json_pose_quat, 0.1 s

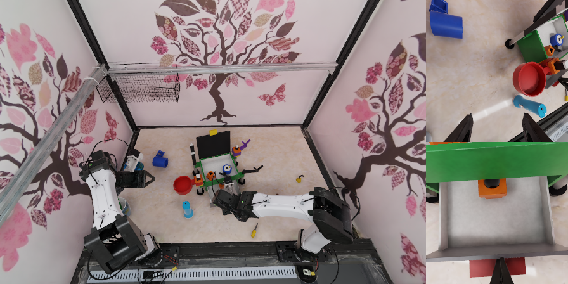R 200 -19 69, 51 11 -85, 20 -98 0, 0. L 252 335 205, 40 -46 -79, -24 -89 40, 54. Camera -125 60 888, 64 -1 -77, -3 -100 -1
{"right": {"position": [0.200, -0.019, 0.069], "rotation": [0.029, -0.958, -0.096, -0.268], "gripper": 0.000}, "left": {"position": [0.252, 0.335, 0.205], "rotation": [0.229, 0.943, -0.071, 0.229], "gripper": 0.054}}

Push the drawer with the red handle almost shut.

{"right": {"position": [0.235, 0.001, 0.067], "rotation": [0.041, -0.957, -0.110, -0.264]}, "left": {"rotation": [0.228, 0.943, -0.072, 0.229]}}
